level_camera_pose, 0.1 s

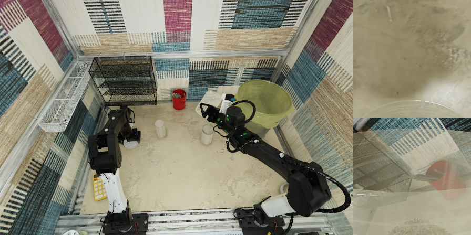R 136 618 549, -46 18 87, 72 64 25, 82. L -283 852 496, 0 100 -3, 99 0 10, 83. Camera 905, -2 78 62, 100 2 0
R534654387454518587572564525082 L429713374500600497599500510083

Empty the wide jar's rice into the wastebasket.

R541650390452522585567572518041 L429718377500600501600500509043
